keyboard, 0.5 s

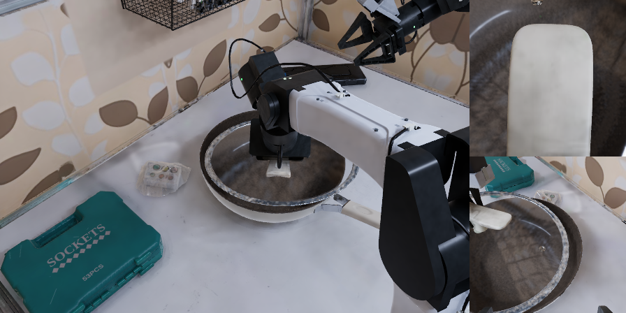R 239 414 723, -86 45 -24, -27 1 96, 67. L 87 516 536, 13 85 51, 99 -8 -12, 35. Camera 673, 0 70 71, 100 0 0

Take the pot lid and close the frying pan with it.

R> a46 r11 s49 q19 x1 L> a4 r3 w7 i3 e29 l1 x35
